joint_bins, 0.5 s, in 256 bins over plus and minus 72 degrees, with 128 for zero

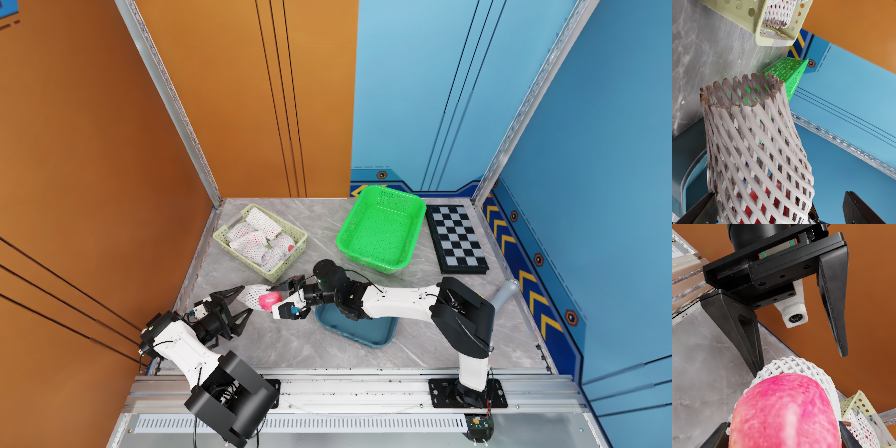R joints 62 109 70 25 -28 -51, 189 219 185, -2 97 -24, 72 18 67, 55. L joints 57 56 35 -80 74 -12, 191 298 180, 77 -57 -27, 44 18 88, 72. Camera -135 50 879, 65 0 -76, 0 -100 0

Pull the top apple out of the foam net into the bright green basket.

128 128 128 128 128 128 37 128 127 128 129 128 126 0
